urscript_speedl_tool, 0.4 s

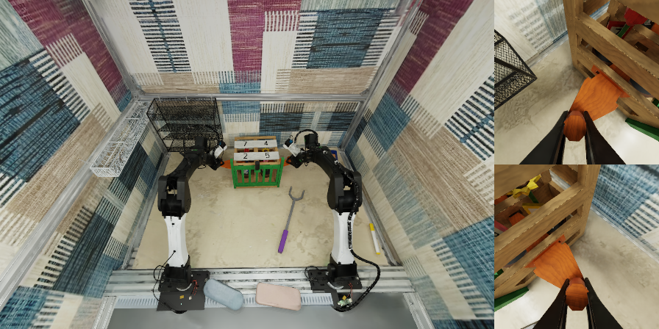R 217 802 687, -48 75 46, 69 0 72, 22. L -166 799 679, 44 76 48, 72 2 -69, 21. Camera 897, -2 77 64, 100 2 0

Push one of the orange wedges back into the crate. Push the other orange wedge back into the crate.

speedl(in_tool([0.004, 0.000, 0.000, -0.01, -0.02, -0.01]), a=5) # right
rq_move(255) # right
speedl(in_tool([0.001, 0.002, 0.000, 0.00, 0.00, 0.00]), a=5) # left
rq_move(255) # left
